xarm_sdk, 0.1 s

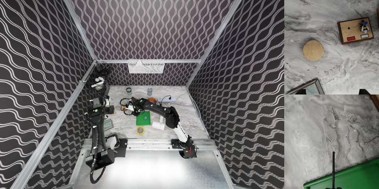R 249 145 103, 4 34 -94, 92 -37 -10, 8. L 238 349 228, 57 0 -82, 0 -100 0, 58. Camera -126 58 887, 63 1 -78, 1 -100 -1
right.set_servo_cartesian([249.5, 144.8, 102.6, -174.1, -19.3, 66.0])
right.set_gripper_position(73)
left.set_servo_cartesian([237.6, 349.4, 227.6, 179.9, -34.7, 0.3])
left.set_gripper_position(529)

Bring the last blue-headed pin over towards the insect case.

right.set_servo_cartesian([248.2, 168.1, 81.5, -174.0, -23.0, 80.9])
right.set_gripper_position(8)
left.set_servo_cartesian([237.5, 349.4, 227.3, 179.9, -34.7, 0.3])
left.set_gripper_position(540)
